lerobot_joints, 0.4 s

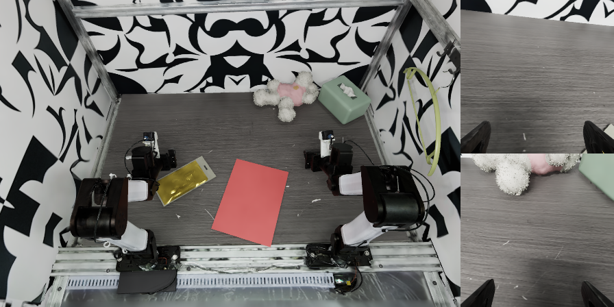R joints -2 89 21 35 -9 -4, 366 -291 62, 84 13 -53, 14 -99 -1, 82. L joints -1 84 21 36 4 -4, 371 293 85, 88 -7 -47, -3 -100 10, 87. Camera -195 20 944, 54 2 -84, -1 -100 -3
{"right_j1.pos": -2.0, "right_j2.pos": 88.7, "right_j3.pos": 21.0, "right_j4.pos": 35.2, "right_j5.pos": -8.6, "right_j6.pos": -4.5, "right_grip.pos": 89, "left_j1.pos": -1.5, "left_j2.pos": 83.9, "left_j3.pos": 20.7, "left_j4.pos": 35.9, "left_j5.pos": 4.0, "left_j6.pos": -4.4, "left_grip.pos": 95}

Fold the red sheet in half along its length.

{"right_j1.pos": -2.2, "right_j2.pos": 82.8, "right_j3.pos": 23.9, "right_j4.pos": 22.1, "right_j5.pos": -19.9, "right_j6.pos": -14.4, "right_grip.pos": 66, "left_j1.pos": -6.6, "left_j2.pos": 73.0, "left_j3.pos": 20.3, "left_j4.pos": 20.1, "left_j5.pos": 8.4, "left_j6.pos": -11.3, "left_grip.pos": 80}
